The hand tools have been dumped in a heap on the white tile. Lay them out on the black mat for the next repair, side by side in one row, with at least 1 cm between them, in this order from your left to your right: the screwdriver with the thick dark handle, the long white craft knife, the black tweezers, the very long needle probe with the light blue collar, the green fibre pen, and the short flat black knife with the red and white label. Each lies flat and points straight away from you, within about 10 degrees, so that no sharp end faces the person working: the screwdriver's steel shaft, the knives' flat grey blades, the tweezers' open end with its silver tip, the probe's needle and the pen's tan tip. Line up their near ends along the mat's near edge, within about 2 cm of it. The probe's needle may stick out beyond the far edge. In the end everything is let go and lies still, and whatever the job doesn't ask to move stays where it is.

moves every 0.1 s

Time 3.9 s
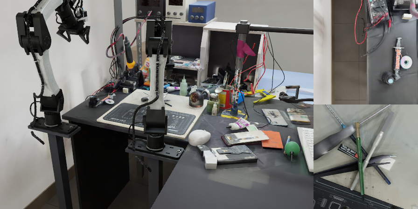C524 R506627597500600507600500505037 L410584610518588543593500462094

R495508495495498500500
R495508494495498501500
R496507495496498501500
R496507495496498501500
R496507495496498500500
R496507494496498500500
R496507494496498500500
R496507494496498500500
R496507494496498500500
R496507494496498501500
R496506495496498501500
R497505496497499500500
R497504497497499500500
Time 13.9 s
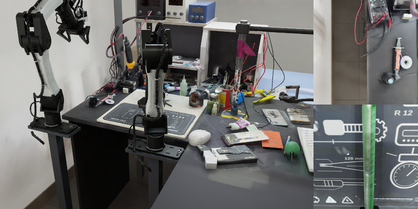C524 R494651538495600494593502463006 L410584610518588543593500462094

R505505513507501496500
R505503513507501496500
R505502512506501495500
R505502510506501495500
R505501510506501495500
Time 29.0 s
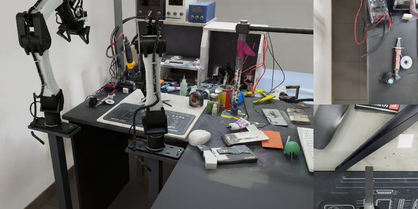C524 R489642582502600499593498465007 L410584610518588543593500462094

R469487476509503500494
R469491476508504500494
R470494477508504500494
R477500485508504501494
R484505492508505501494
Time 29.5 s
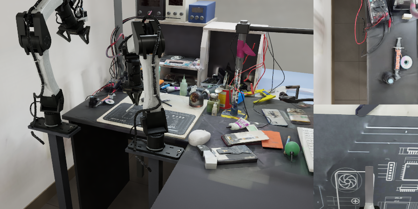C524 R476645570503600500594497466007 L410584610518588543593500462094

R490506499508505501494
R491504502508504501494
R492497505508503501494
R494496506507502502494
R495497507506502502494
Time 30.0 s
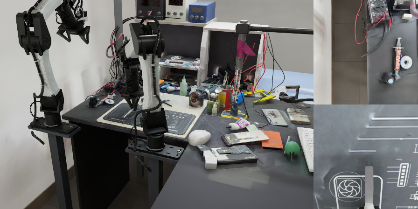C524 R474650568503600503593498464007 L410584610518588543593500462094

R496499505505502501494
R496500504504502501494
R497500504504501501494
R497502503503501500494
R497503503
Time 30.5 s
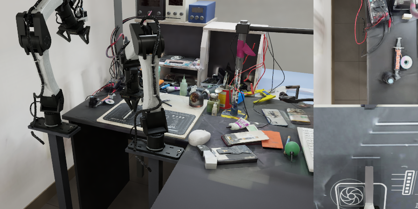C524 R474652569503600505593500463007 L410584610518588543593500462094

R497502502
R497501502
R497499501
R498498501
R498498500
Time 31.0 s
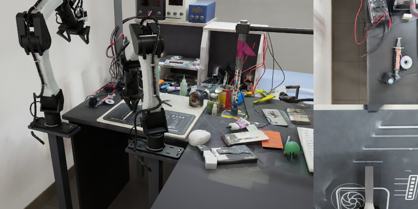C524 R474653570503600506593500463007 L410584610518588543593500462094

R498498500
R498498500
R498498500
R498498500
R498498500
R498498500
R499498500
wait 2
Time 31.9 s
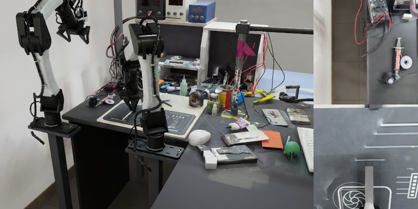C524 R473653569503600506593499462007 L410584610518588543593500462094

hold
hold
R500498501
hold
R500498501
R500498501
R500498501
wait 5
R500498501501500501526
R500499500501500501526
R500485500501500501519
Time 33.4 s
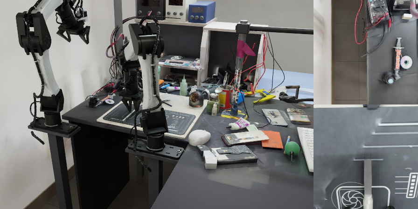C524 R473653569504600506593499462031 L410584610518588543593500462094

R499472500
R506460507500506501500
R513451514500512501500
R521459517498518502500
R528470513496523501500
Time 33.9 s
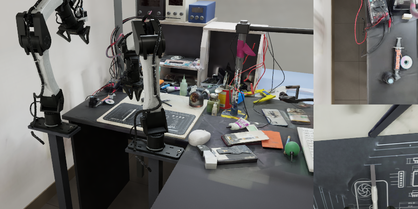C524 R476640577502599512588504453032 L410584610518588543593500462094

R529482510493525501500
R526488510492525501500
R525494512492526502500
R524497512492526502500
R524497513492527502500
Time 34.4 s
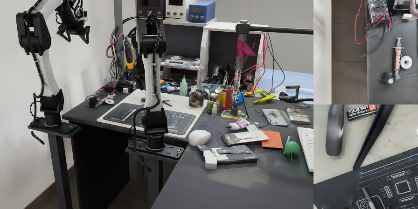C524 R486633585504599510569504428032 L410584610518588543593500462094

R523497514493527502500
R515500507493520502500
R514502503493518502500
R513502503492516502500
R514502506493516502500
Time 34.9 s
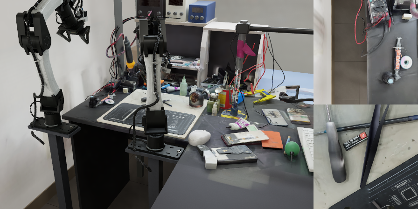C524 R493631592505600508550504414032 L410584610518588543593500462094

R512503503493513502500
R510505500493511502500
R507506499493509502500
R507506500494509502500
R508507500494509502500
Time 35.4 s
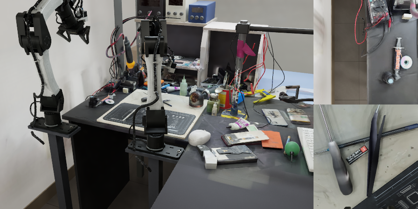C524 R496631594505600507540504408032 L410584610518588543593500462094

R508506501494509502500
R508506502494508502500
R506507500494506502500
R504507496494505502500
R502506494494503502500
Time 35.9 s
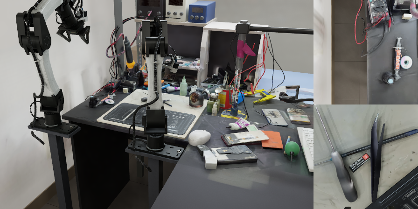C524 R498631597505600506534504406032 L410584610518588543593500462094

R501506494494503502500
R501506495494502502500
R501506495494502502500
R501506495494502502500
R501506495494502502500
R501506495495502502500
R501506496495502502500
R501506496495502502500
R501506496495502502500
R501506495495502502500
R501506496495502502500
R501505496495501502500
R500505496495501502500
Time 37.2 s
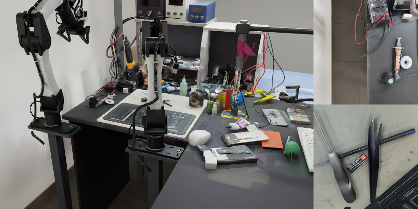C524 R498632596506600505533503406032 L410584610518588543593500462094

R500504496496501502500
R500504496496501502500
R500504497496501502500
R500504497496501502500
R500504497496501502500
R500504497496501502500
R500504497496501502500
R500504497497501502500
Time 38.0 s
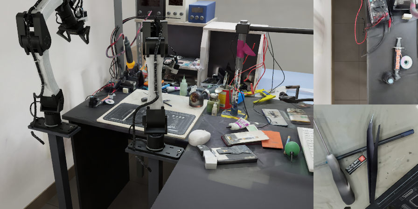C524 R499632596505600503532501405032 L410584610518588543593500462094

R499502497498501502500
R498500498
R498500498
R498500499
R498500499
R493514497
R489528494
R488532494
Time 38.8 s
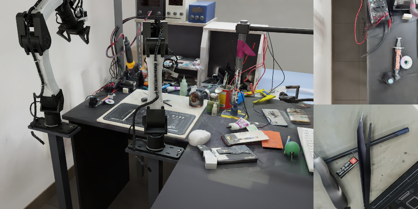C524 R499637593505600498530496405032 L410584610518588543593500462094

R489532499
R488526507505499502500
R488526507505499502500
R489522506504499502500
R490521506504499501500
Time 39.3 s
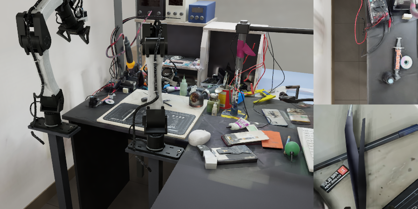C524 R497646592504600498530497405032 L410584610518588543593500462094

R491520505503499501500
R492519504503499501500
R493517503
R493517503
R493517503
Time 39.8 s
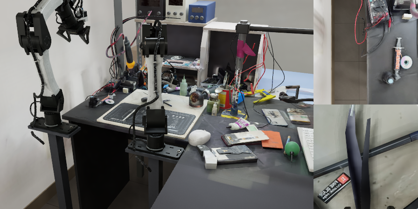C524 R497649593504600500530498404032 L410584610518588543593500462094

R493515502
R493514501
R493512501
R493511501
R493510500
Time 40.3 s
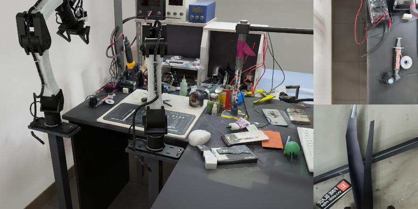C524 R497652593504600500530499404032 L410584610518588543593500462094

R493510500
R493509500
R493509500
R493508499
R493508499
R493508499
R493508499
R493508500
R494506500
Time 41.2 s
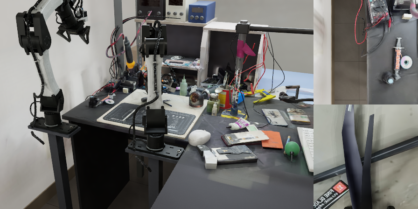C524 R496653593504600500530499405032 L410584610518588543593500462094

R496503502
R498503501
R498503501
R498502501
R498503501
R498503501
R498503501
R498502501
R498503501
R498503501
R498502501
R498502501
R498503501
R498503501
R498502501500499500468
R498502501500499500468
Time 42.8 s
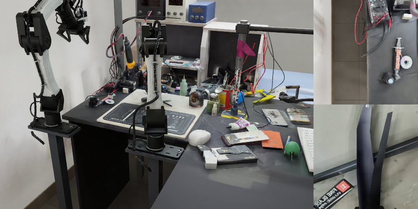C524 R496653593504600501530500405014 L410584610518588543593500462094

R498502500500499500486
R499502500500499500486
R499502500500499500486
R498502500
R499502500
R498502500
R498502500
R499491500
R499481500
R494470490499493501490
R490459480499487501490
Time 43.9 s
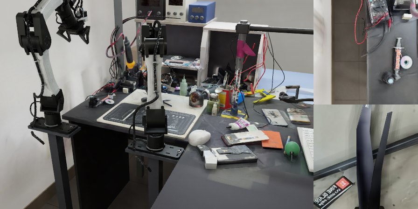C524 R495652592504600499532498405014 L410584610518588543593500462094

R486459469499480501490
R484460463501475501490
R484470457500473501490
R485480456498471501490
R486485458498471501490
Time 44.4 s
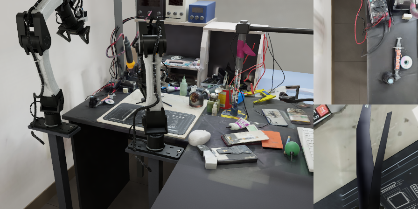C524 R489645579502600499557498418014 L410584610518588543593500462094

R486486460499470502490
R485486461500470502490
R485487462501470502490
R484490463502470502490
R483494465502471503490
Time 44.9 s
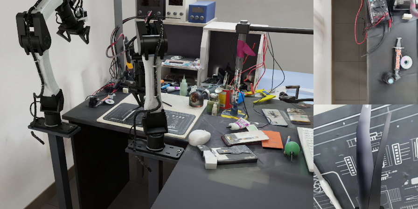C524 R484644565502600496579496439014 L410584610518588543593500462094

R488493478503479503490
R490499487504484503490
R492504493505487503490
R491507492505488503490
R491504495505490503490
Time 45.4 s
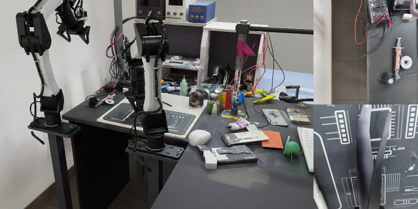C524 R480649554502600493590495457014 L410584610518588543593500462094

R493501502507493503490
R495500506507495503490
R496500507506496503490
R496500507506497502490
R496500506505497502490
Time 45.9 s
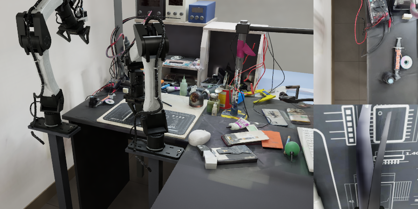C524 R479652555501600496591498460014 L410584610518588543593500462094

R497502505504497502490
R497503505504497502490
R497502504503497501490
R498500503502498501490
R498499503502498501490
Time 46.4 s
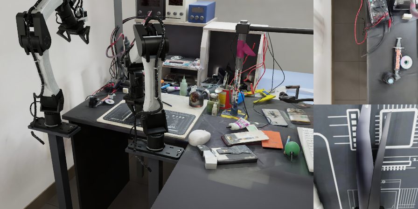C524 R479653555500600498592499460014 L410584610518588543593500462094

R498499502502498501490
R499499502
R499499502
R499499501
R499499501
hold
R499499501
R499498501
R499499501
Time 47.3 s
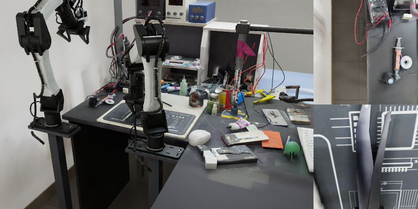C524 R478653556500600498592499460014 L410584610518588543593500462094

hold
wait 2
R499499501
hold
hold
R500497500501499500523
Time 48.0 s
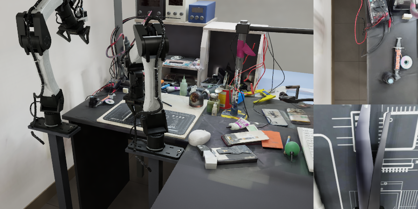C524 R478653556500600498592499461014 L410584610518588543593500462094

R500495500500499500523
R499482500500500501519
R497469502
R504456517502504501500
R510446531503509500500
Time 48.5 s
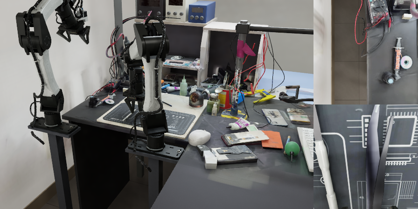C524 R478647559499600501592502461036 L410584610518588543593500462094

R516454538502513499500
R521468535499515498500
R522484529494516497500
R522489529494517497500
R522487533497518497500
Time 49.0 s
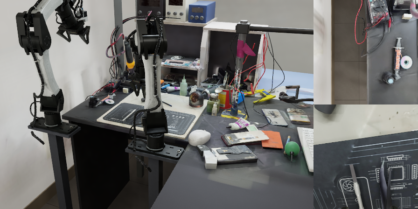C524 R483636577498600505585505448036 L410584610518588543593500462094

R522486534498519497500
R523487535498519497500
R524489535498520497500
R525490534498520496500
R524492532497519496500
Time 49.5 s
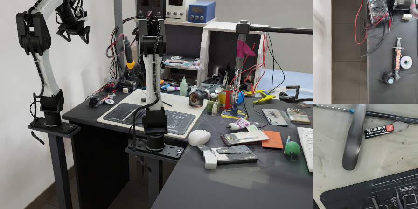C524 R488633594498600509574507433036 L410584610518588543593500462094

R523493528497518496500
R522495522497516496500
R521496515496515496500
R519496510496513496500
R518498508496511496500
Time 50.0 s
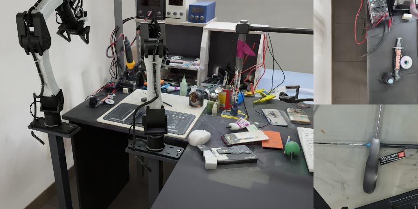C524 R491631604498599510565509424036 L410584610518588543593500462094

R517499505496509496500
R517500504496509496500
R517501504496508495500
R516501504496508495500
R516501505497508495500
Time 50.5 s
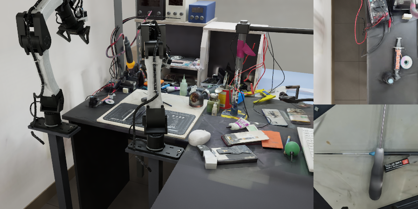C524 R492631609499599510561509421036 L410584610518588543593500462094

R516501503497508496500
R516500500496507496500
R515500498496506496500
R513500497496505496500
R512501496496505496500
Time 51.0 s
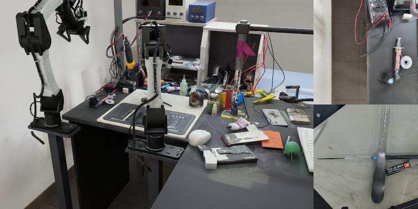C524 R493631610499600510559509420036 L410584610518588543593500462094

R512501497497505496500
R512501497497505496500
R512501497497505496500
R512501497497505496500
R512501497497505496500
R512501497497505496500
R511501498497504496500
R509500498498503497500
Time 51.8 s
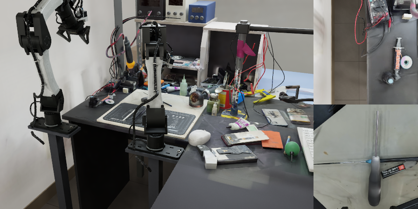C524 R496631610502600508556506418036 L410584610518588543593500462094

R505500498
R502500498
R501499499
hold
hold
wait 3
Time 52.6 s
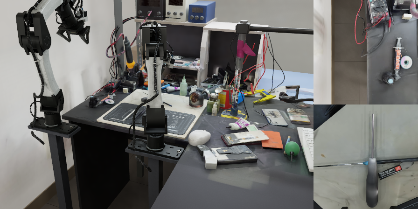C524 R496631609503600507556505417036 L410584610518588543593500462094

hold
hold
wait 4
R492512495498500500500
R484524490497500501500
R483529487496500501500
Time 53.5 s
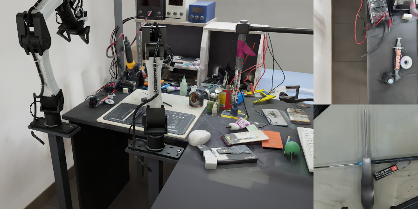C524 R496636606503600502554500416036 L410584610518588543593500462094

R478531489498499501500
R477524497502499502500
R479521499504499502500
R484514501505500502500
R488512503506500503500
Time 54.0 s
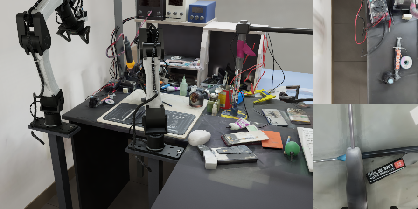C524 R490647602504600495555494417036 L410584610518588543593500462094

R491509506506500503500
R492508506506500503500
R493507504505500502500
R493505503504499502500
R493504503504499502500
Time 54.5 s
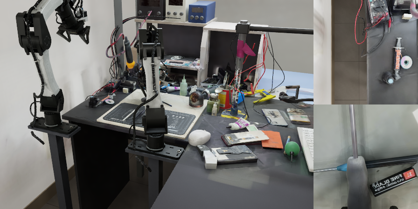C524 R490651602504600498554496416036 L410584610518588543593500462094

R493505503504499502500
R493507502503499502500
R493507501503499502500
R493507502503499502500
R493506501502499502500
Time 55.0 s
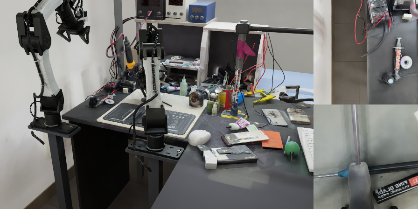C524 R490653603503600499554497416036 L410584610518588543593500462094

R493504501502499502500
R493504500502499502500
R493504500502499502500
R493504500502499502500
R493503500502499502500
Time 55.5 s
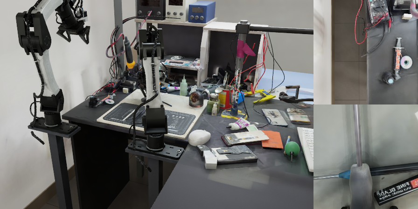C524 R490653603503600499554498416036 L410584610518588543593500462094

R493503500
R493503499
R493503499
R494502499
R493502499
R494502499501499502463
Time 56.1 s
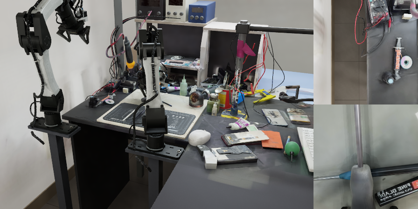C524 R490653603503600500554498416028 L410584610518588543593500462094

R493502499501499502463
R494502497500499502480
R495502497500499502480
R495502497500499502480
R494502497
R494502497
R494502497
R495502497
R495491498
R495481498
R487470486500495502490
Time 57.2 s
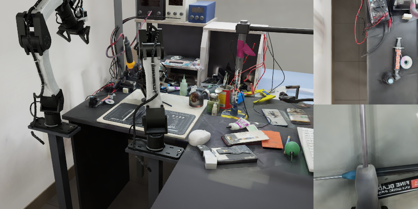C524 R490653603503600500555498416020 L410584610518588543593500462094

R478459474500490502490
R471458465501486502490
R469461458501484503490
R472470458501484503490
R474481459499483503490
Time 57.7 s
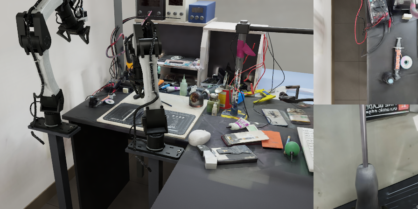C524 R480645592503600500565498424020 L410584610518588543593500462094

R474486460499483503490
R473486463501482503490
R471486464502482504490
R470485466503482505490
R470487470504483506490
